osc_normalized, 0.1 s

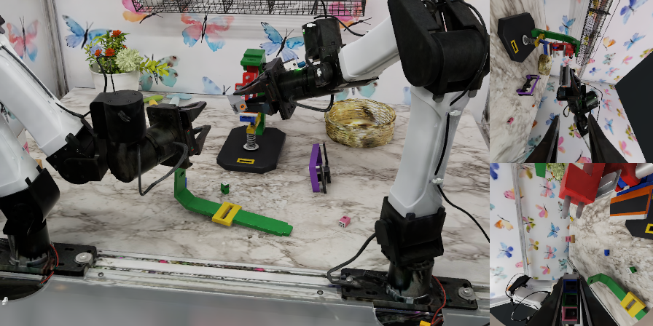R 295 -8 196, 20 92 -34, 1 -35 -94, 21. L 161 45 209, 90 -44 1, 7 17 98, 35. Camera -722 -154 617, 87 12 -48, 14 -99 0

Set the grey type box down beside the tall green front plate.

[-0.007, -0.011, -0.034, -0.083, -0.033, -0.003, 0.78, -0.030, 0.029, -0.002, 0.002, -0.001, 0.018, 0.23]
